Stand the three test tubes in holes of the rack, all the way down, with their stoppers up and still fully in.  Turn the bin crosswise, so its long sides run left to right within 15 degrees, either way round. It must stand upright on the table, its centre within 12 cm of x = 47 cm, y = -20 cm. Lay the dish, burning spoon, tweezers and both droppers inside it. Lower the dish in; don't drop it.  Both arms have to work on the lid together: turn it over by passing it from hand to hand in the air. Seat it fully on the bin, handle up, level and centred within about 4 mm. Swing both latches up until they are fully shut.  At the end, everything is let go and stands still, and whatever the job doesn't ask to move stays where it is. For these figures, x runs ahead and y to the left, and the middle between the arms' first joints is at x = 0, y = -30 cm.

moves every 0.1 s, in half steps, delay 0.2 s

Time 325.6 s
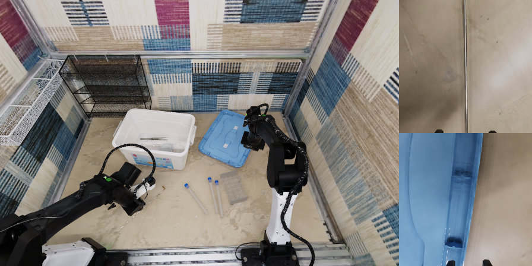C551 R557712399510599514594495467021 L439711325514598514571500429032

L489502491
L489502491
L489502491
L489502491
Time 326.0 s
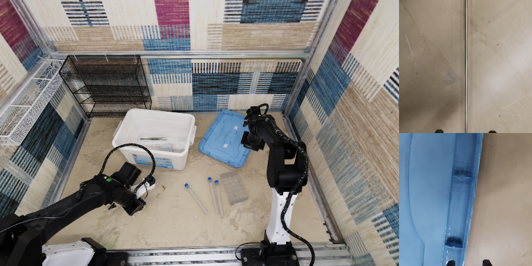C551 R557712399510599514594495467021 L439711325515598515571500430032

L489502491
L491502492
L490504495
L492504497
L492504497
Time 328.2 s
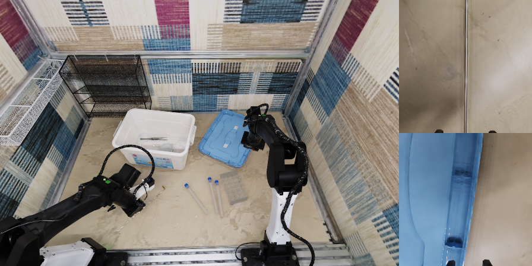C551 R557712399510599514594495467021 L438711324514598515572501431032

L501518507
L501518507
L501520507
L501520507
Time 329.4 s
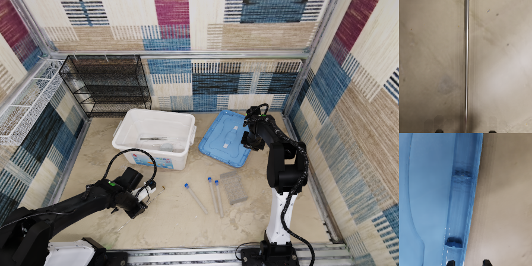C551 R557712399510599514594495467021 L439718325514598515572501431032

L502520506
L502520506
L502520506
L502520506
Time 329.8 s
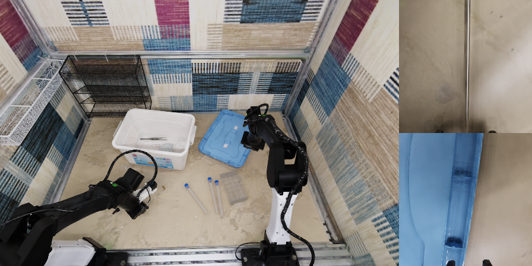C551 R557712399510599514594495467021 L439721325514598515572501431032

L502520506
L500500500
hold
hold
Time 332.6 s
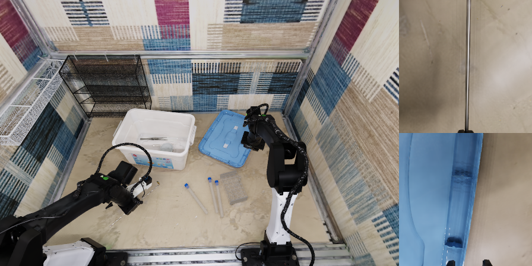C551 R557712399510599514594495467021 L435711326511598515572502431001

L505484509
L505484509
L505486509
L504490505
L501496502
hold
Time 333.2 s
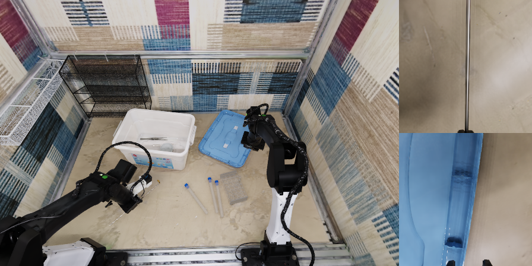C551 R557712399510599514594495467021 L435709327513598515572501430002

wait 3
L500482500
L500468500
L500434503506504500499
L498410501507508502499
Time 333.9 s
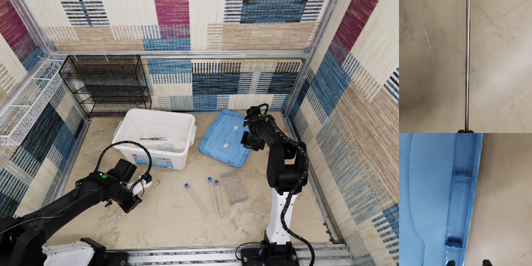C551 R557712399510599514594495467021 L436708327513598515571501430002

L501394513517528507499
L503392524525544513499
L505398536530560519499
L507404547537570524499
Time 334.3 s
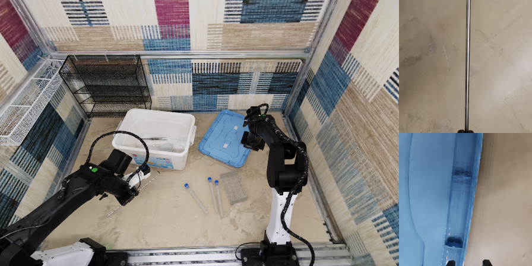C551 R557712399510599514594495467021 L437693331516596523567506426002

L510416563537570524499
L515432578537568524499
L517456599530558522499
L519470619527550519499
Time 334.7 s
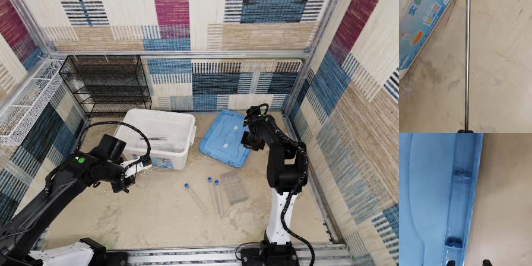C551 R557712399510599514594495467021 L438676339520591536540526412002

L524482641525544513499
L532488650525540507499
L535490653525538505499
L538490653524536503499
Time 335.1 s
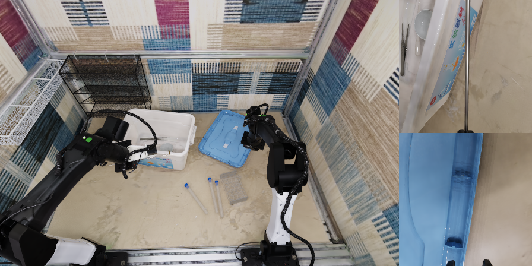C551 R557712399510599514594495467021 L439672356520590540516537408002

L538490653524536503499
L536492651523534502499
L532514634517530501499
L529534618513526502499
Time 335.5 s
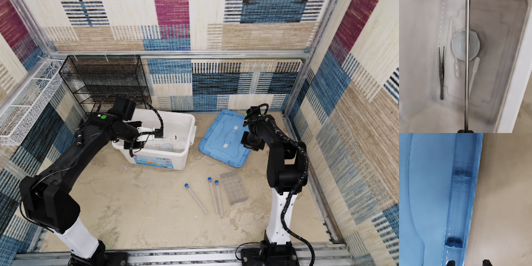C551 R557712399510599514594495467021 L443672379524587543500545411002

L522572589504520502499
L518600572501514502499
L513622558497510500499
L512634553496506501499
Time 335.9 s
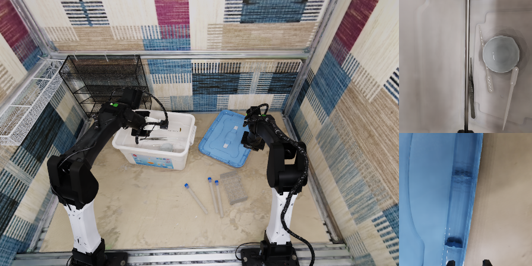C551 R557712399510599514594495467021 L445678396527586543489547413002

L511648549493504501499
L510654547492502499499
L510634542494502500499
L512612538496500498499
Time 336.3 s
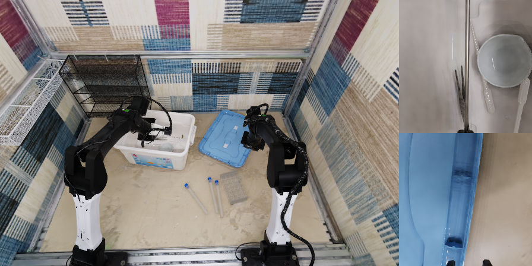C551 R557712399510599514594495467021 L446698403527589538485542411002

L514580531
L518558530
L517534528507500496499
L517522525507500496499
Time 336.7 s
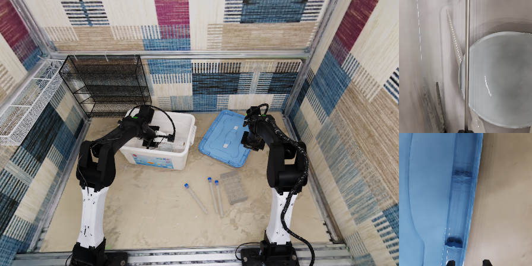C551 R557712399510599514594495467021 L446715406525591533484537409002

L516516518505500496499
L515516514
L514516509503500497514
L512516508503500497513
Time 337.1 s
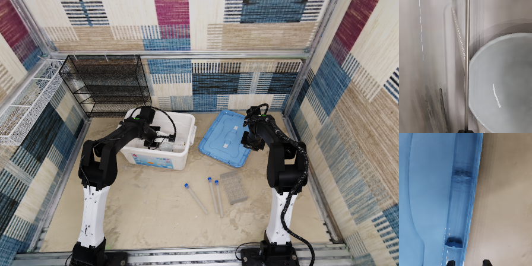C551 R557712399510599514594495467021 L447717409526590535485539409002

L511518506500500497509
L511518504
L511518504
L513518502
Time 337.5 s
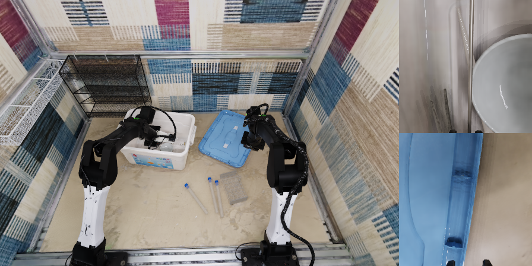C551 R557712399510599514594495467021 L447717409526590536485540410014

L510520502
L511520501
L511520501
L511520501
L510520502
L511520501
L510518502
L508512503
L508510503
L508510503
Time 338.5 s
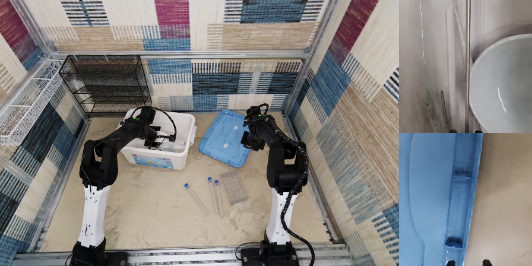C551 R557712399510599514594495467021 L447718409526590535485540409014

L510510502
L507510505
L505506503
L505504503
L505502503
L505502503
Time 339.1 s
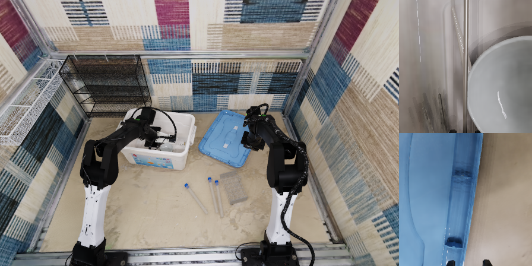C551 R557712399510599514594495467021 L447719409526590535485539409014

L504502502
L504502502
L504502502
L504502502
L504502502
L504502502
L504502502
L504502502
L504502502
L503486500
L503470500
L500436494
L498406486
L495376467499500498505
L493350450500500500505
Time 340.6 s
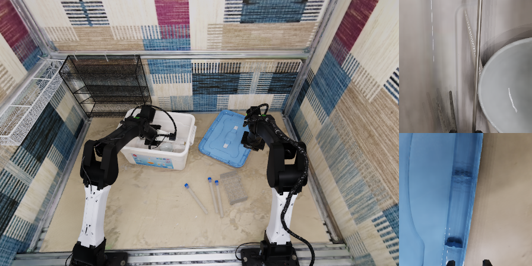C551 R557712399510599514594495467021 L447715410526590535485540410014

L493326437502500499508
L493316432504500499505
L495328422502498496508
L495348409495498494505
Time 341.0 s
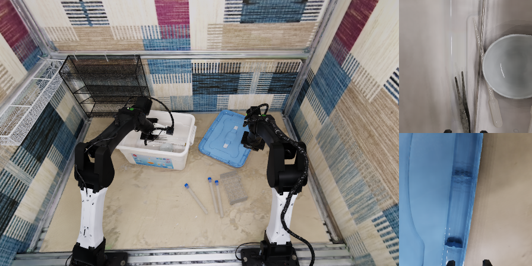C551 R557712399510599514594495467021 L446698406527590536485540410021

L492378390488494484506
L490396376486492475500
L487420355484490461500
L486434347484486451500
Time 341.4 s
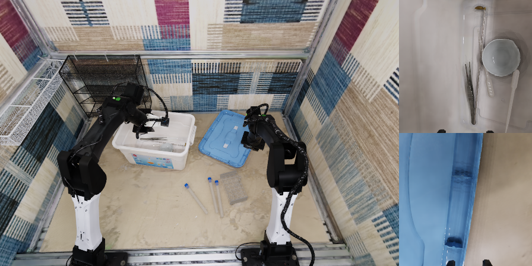C551 R557712399510599514594495467021 L446676396530588537488542410030

L484446354484484445505
L492446372490484443505
L501450395494486447500
L505458408495490451500
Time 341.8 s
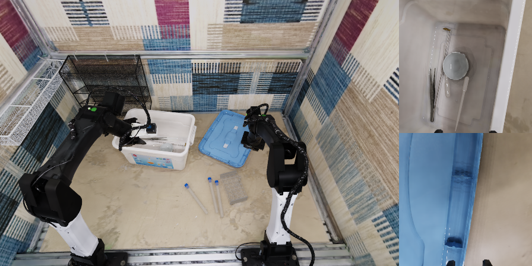C551 R557712399510599514594495467021 L443667372546583531503534406034

L507464432496492461500
L506474447496494469500
L508482464497498479500
L506488473498498486500
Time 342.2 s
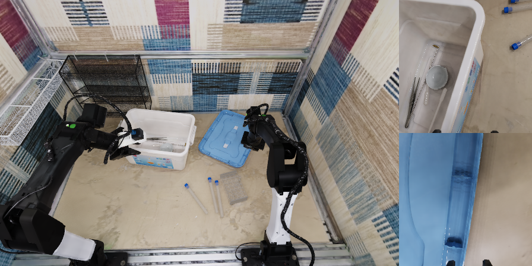C551 R557712399510599514594495467021 L442661359560573532516529406035

L505492485499500490500
L502494487501500492500
L501496489500500494500
L501496489
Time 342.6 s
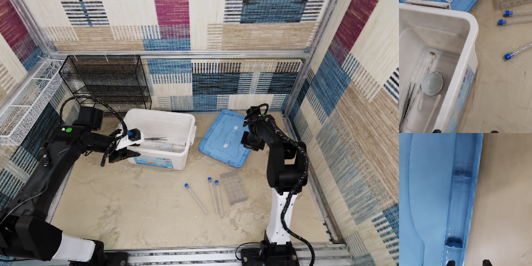C551 R557712399510599514594495467021 L443660356564570532518527405035

L501496489
L501496489
L501496489
L501496489
L501496489
L499496493
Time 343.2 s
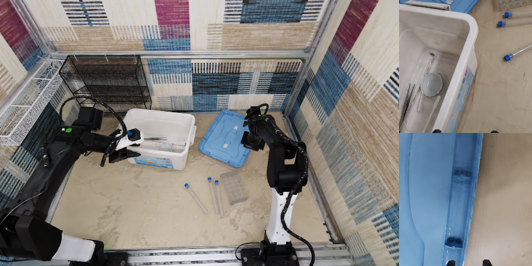C551 R557712399510599514594495467021 L443660356565569532519526405035

hold
hold
hold
hold
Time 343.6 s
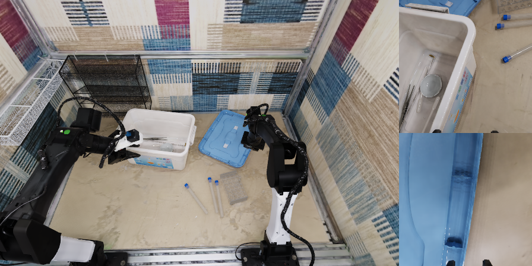C551 R557712399510599514594495467021 L443659355565568532519527405035

R504504505500502500500
R505508509500504500500
R504508510
R506512513500506500500
R507516518500510500500
R509516516500510500500
R510516518500510500500
R513516518502510499500
R511514519502510499500
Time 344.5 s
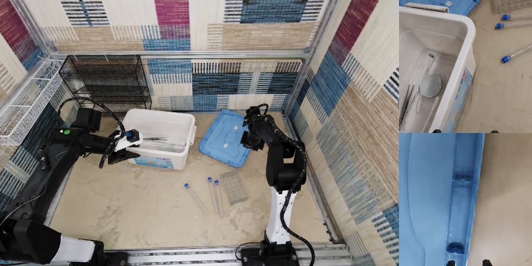C551 R557713400510599513594496466021 L443659355565568532519526405035

R513516518502510499500
R513518521502510499500
R513516518502510499500
R513518518503510497500
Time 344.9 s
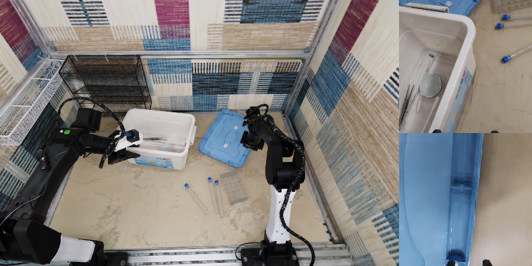C551 R558715402509599513593496463021 L443659355565568532519526405035

R513518518503508497500
R513516518503508497500
R513520515500506497500
R513522515500506497500
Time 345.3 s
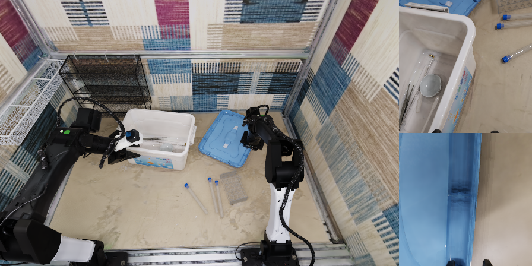C551 R558717403510599513592496461021 L443659355565568532519526405035

R512520516503506497500
R512520516503506497500
R512522516503506497500
R512524511
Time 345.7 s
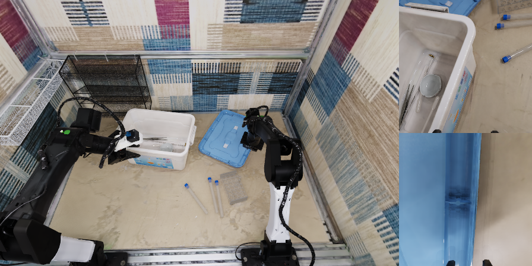C551 R559719404510599512592496460021 L443659355565568532519526405035

R512526511
R514526509
R512526508
R512530508
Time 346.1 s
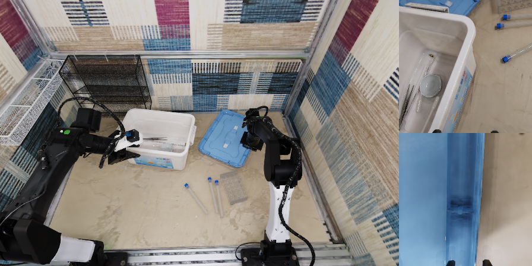C551 R559720405510599513592496460021 L443659355565568532519526405035

R512532505
R512530505
R511532504
R513536502
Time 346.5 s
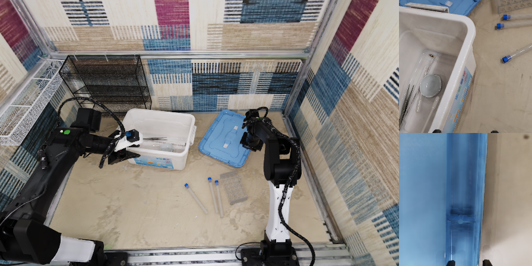C551 R559722406510599514591496460021 L443659355565568532519526405035

R513538502
R500500500500500500500
R500500500
hold
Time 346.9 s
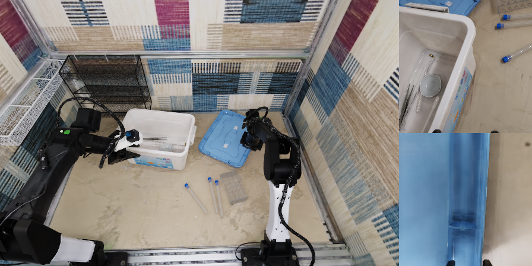C551 R559722407510598515591497459021 L443659355565568532519526405035

hold
R502502499500500500478
R502502499500500500478
R500502500500500500492
hold
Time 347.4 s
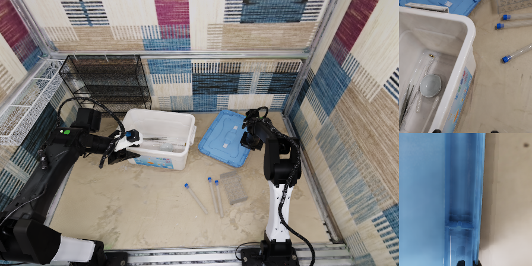C551 R559722407510598515591497459004 L443659355565568532519526405035

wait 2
R499488498
R500474497
R499450496
R499426496
R497416497
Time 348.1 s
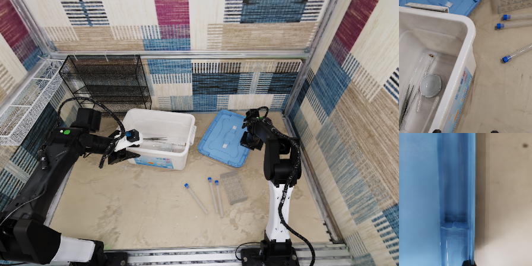C551 R560722407510598515591497459000 L443659355565568532519526405035

R498408501
R498418507508500501500
R499426508511500501500
R499436511511500501500
